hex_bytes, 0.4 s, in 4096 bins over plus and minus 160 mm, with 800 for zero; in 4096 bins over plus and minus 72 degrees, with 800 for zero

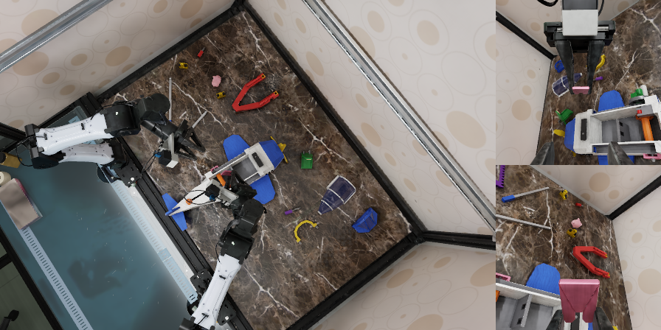R -47 1088 131, -24 42 87, 64 -61 47, 22. L -151 1029 196, 76 40 -51, -63 64 -44, 40. Camera 1346, 0 99 15, 100 0 0

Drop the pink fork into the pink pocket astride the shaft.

8017FF7FD8017FD7FEFED8057FF80280080080090B
